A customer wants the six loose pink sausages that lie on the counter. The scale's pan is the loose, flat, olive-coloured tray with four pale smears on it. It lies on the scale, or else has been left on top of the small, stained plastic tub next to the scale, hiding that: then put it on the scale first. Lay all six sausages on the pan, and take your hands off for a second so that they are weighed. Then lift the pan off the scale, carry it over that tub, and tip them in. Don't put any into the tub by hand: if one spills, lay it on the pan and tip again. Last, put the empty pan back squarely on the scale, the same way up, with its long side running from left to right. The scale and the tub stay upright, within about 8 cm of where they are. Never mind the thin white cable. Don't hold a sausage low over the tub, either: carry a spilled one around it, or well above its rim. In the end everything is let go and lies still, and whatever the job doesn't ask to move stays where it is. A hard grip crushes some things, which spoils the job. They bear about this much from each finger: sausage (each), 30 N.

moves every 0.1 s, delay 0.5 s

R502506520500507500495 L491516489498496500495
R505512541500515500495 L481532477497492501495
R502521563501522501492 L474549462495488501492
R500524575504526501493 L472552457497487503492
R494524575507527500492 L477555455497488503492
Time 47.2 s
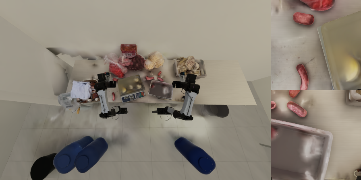C573 R609690332502588547600498498095 L431693335501590543600500497095

R489522572509526499493 L481559454497488502492
R482524568510525499492 L489559456495489501492
R477527565510524499492 L494556457494489499492
R473532560510523499492 L497533475497494500492
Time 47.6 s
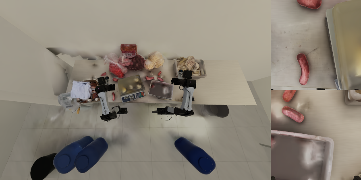C573 R608697344507590543599499487086 L426706326499593536600499507086

R470534557511523499493 L496514489500497501492
R466537551512521499492 L496500501502501502492
R463538547513520498492 L497499502502501502492
R461539537510515498492 L499499500501501501492
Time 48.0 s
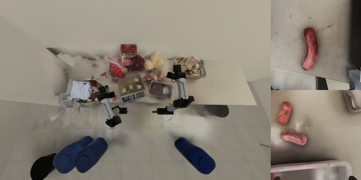C573 R603710365517589542594498467075 L421727308495596527597499523074

R461538529507511498494 L500500500500501501492
R476522519505507498500 L500500499500501501495
R490506511505506498500
R501494507505505498500
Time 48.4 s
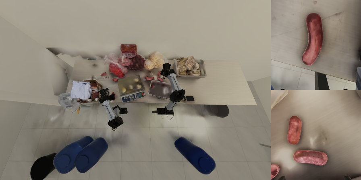C573 R591725381525587542587498451064 L421734304494597525596499527063

R503490506504504498500
R502491505503503499500
R502493504503502499500
R502497501
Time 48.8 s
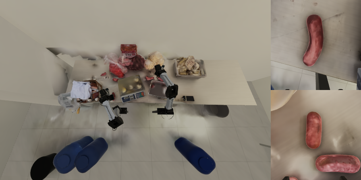C573 R579739387529586542584498445057 L421733304494596526597499526054

R502501499
R501502499
R500502499
R499502499
